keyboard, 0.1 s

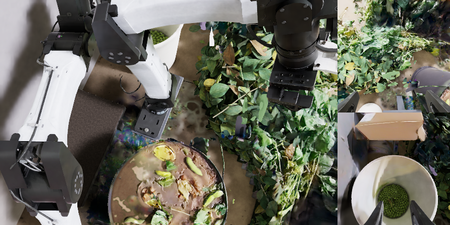R -119 593 448, 42 51 75, 88 -2 -48, 39. L 238 468 186, 42 89 -16, -36 0 -93, 95. Camera 962, -1 96 27, 100 1 0

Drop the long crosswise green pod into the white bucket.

R> f1
